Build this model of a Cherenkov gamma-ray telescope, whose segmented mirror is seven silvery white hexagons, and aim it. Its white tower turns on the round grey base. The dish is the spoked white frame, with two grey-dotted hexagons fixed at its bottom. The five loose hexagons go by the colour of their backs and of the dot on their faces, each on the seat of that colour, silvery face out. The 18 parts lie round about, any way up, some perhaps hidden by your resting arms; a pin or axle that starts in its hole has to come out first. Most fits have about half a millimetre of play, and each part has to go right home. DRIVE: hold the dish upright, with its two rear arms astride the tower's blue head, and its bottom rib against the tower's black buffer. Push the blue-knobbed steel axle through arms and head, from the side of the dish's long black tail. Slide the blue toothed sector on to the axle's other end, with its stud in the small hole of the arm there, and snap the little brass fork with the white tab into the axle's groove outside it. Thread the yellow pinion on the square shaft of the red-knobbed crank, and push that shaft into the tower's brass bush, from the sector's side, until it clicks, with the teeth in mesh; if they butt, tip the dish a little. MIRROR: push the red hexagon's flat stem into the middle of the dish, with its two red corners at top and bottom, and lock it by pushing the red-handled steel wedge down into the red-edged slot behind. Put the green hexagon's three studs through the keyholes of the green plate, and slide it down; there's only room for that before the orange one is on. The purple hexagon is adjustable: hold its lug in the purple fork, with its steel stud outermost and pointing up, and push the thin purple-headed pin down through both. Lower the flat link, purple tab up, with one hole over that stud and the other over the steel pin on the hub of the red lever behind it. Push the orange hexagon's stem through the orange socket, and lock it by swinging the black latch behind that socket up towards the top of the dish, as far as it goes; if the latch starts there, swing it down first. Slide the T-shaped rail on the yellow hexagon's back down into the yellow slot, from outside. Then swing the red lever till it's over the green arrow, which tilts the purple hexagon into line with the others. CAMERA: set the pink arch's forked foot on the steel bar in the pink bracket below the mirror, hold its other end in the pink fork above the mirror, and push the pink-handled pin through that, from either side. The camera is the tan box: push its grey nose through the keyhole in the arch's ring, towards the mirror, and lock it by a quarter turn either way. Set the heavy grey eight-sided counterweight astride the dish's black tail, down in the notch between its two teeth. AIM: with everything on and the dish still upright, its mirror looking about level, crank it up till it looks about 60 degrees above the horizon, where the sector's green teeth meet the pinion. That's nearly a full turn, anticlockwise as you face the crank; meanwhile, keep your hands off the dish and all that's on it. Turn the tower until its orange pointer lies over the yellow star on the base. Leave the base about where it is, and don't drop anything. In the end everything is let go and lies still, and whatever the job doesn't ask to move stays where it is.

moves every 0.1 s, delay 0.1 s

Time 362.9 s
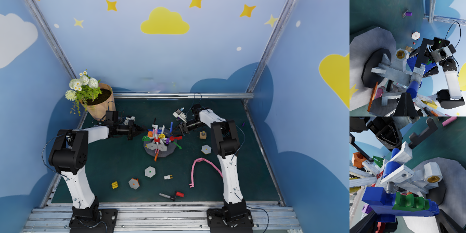C550 R490694384408534482512569571073 L455690385591535521529408527000

R496499499499500500490 L508499500501498501500
R497497501 L506500500
R498496501 L504501500500498501500
R499496501 L502501500
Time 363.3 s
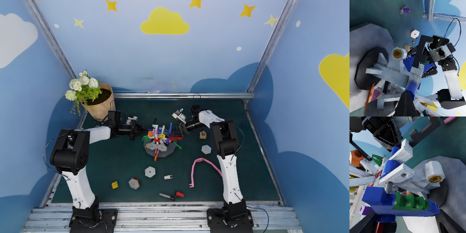C550 R489695384408534481512570571073 L458690385592534520529408526000

R499496501
R499496501
R499496501
R499496501
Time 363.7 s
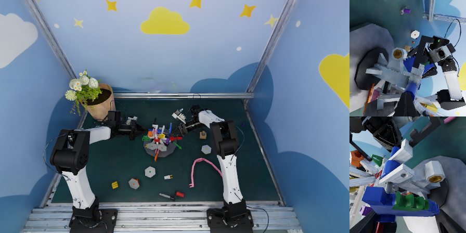C550 R489695384408534481512570570073 L458690385592534521529408527000

R499496502
R500496502
R500496502 L501500498
R500497502 L500499498
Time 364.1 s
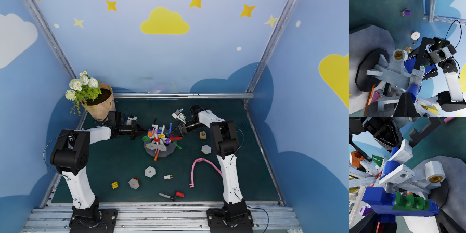C550 R489695384408534481512571569073 L458691385591535522529408527000

R500497501 L500498498
R500498501 L500497499
L499497499
L499497499
L499497499
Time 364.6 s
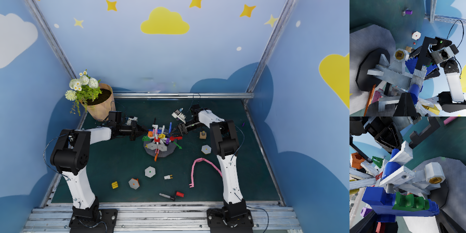C550 R489695384408534482512570570073 L458691385591536522529408527000

L499497500
L499497500
L500497500
R501499500 L500497500
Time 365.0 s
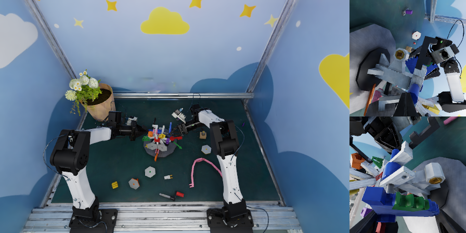C550 R489694384408534482512570570073 L458691385591536522530409527000

L500498500
L500498501
L500498501
L500498501
L500498501
L500498501
L500498501
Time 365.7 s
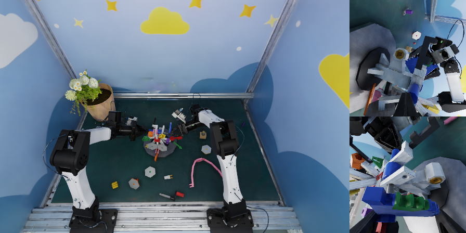C550 R489694384408534481512570570073 L458691385591536522530409528000

L500498501
L500498501
L500498501
L500498501
L500498501
L500498501
hold
R498499500
R497499500 L500498501
R498499501
R498499501
R498499501
R498499500
R498499500
R498499500
hold
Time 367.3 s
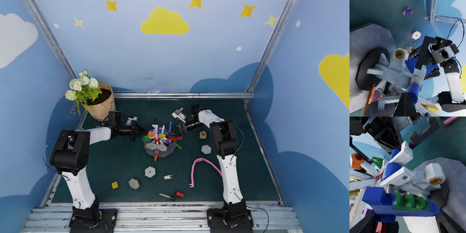C550 R489694384408534482512570570073 L458690385591536521530409527000

hold
hold
hold
hold
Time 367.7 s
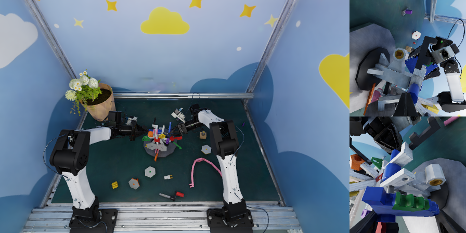C550 R488694384408534482512570570073 L458690385591536521530408527000

hold
hold
hold
R501502499
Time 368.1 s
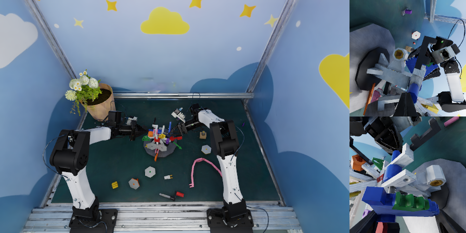C550 R488694384408534482512570570073 L458690385591535521529408526000

R501502499 L500503499
R500502499 L500504499
L500504498
R498502500 L500504498
R496501501500500501490 L500504498
R495501502 L500504498
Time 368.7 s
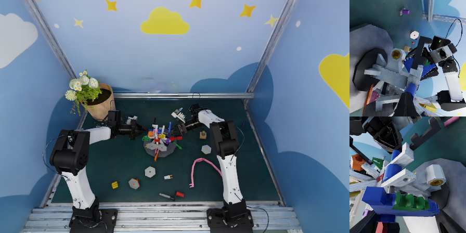C550 R488694384408534482512570570073 L458689385591534521529408526000

R494501501 L500504498
R494501501 L500504498
R494501501 L500504498
R493501501 L500504499
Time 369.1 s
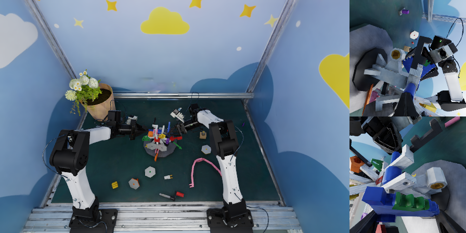C550 R487694385408534482512570571073 L458689385591534521529408525000

R492501501 L500504499
R493501500 L500504499
R496501500 L500504499
R498502500 L500503500
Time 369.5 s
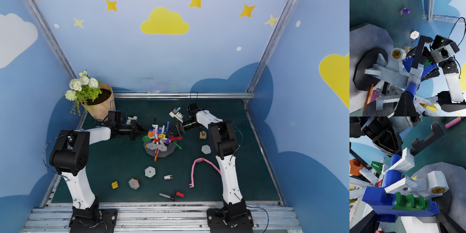C550 R485694385408534482512570571073 L458689385591535522529408526000

L500502500
hold
R499502499
R499502499
hold
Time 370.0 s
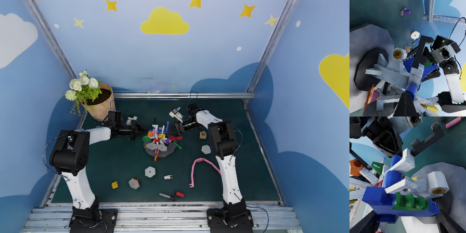C550 R485694385408533482512570570073 L458690385591535522529408526000

hold
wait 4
R496501501
R493501502499501499490
R491500503
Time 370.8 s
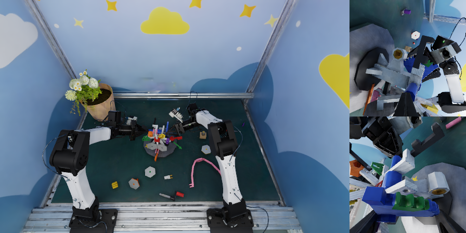C550 R484694385407533482511571570073 L458690385591535522529408527000

R493501503
R494501503
R493501502500500498490
R492501501
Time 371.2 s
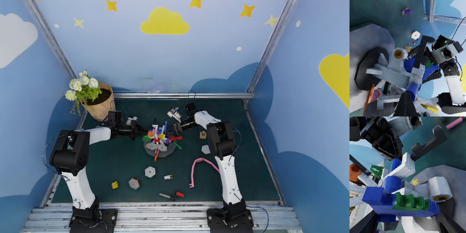C550 R482694385407533482512571569073 L458690385591535522529408527000

R493501502
R495501502
R496500502
R496501502
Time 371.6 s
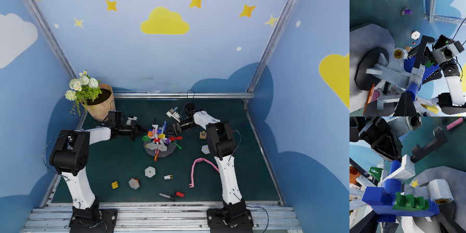C550 R481694385407533482512571569073 L458690385591535522529408527000

R496500502
R496500502
R497501501
R497501501
R497501501
